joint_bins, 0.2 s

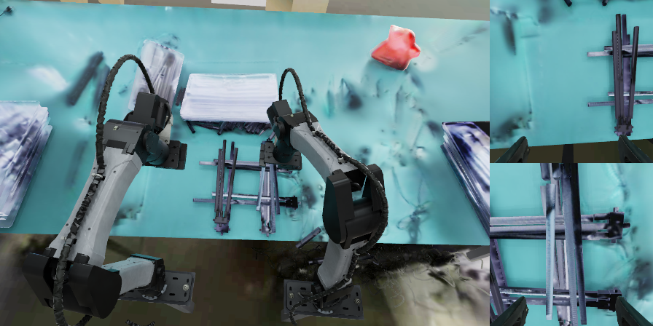R joints 22 106 85 -60 -1 22, 353 -88 108, 13 7 -99, 0 -100 -7, 78. L joints -6 72 75 -69 -3 -5, 276 209 232, 41 0 -91, 0 -100 -1, 78. Camera -111 -3 869, 52 2 -85, 7 -100 3

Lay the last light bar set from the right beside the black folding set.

123 109 120 124 131 122 215 128 128 128 128 128 128 216
